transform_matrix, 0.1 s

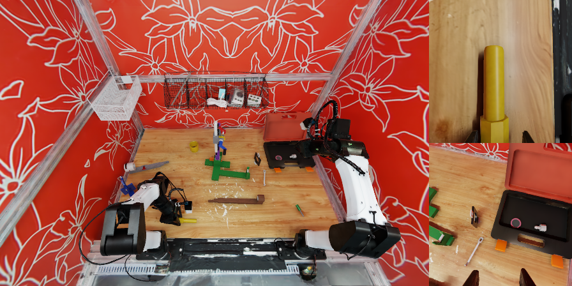R 350 -310 290, 67 21 -72, 29 -96 -1, 35. L 120 237 24, -24 -42 -87, -97 3 26, 39. Camera -138 59 881, 65 1 -76, 0 -100 -1
right matrix: 0.689 0.285 0.667 0.350 0.194 -0.958 0.209 -0.310 0.699 -0.015 -0.715 0.290; gripper: 0.035
left matrix: 0.086 -0.966 -0.242 0.120 -0.905 0.026 -0.425 0.237 0.417 0.256 -0.872 0.024; gripper: 0.039

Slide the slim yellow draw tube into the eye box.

right matrix: 0.688 0.285 0.667 0.350 0.194 -0.958 0.209 -0.310 0.699 -0.015 -0.715 0.290
left matrix: 0.097 -0.970 -0.225 0.126 -0.892 0.015 -0.451 0.233 0.441 0.244 -0.864 0.024; gripper: 0.040
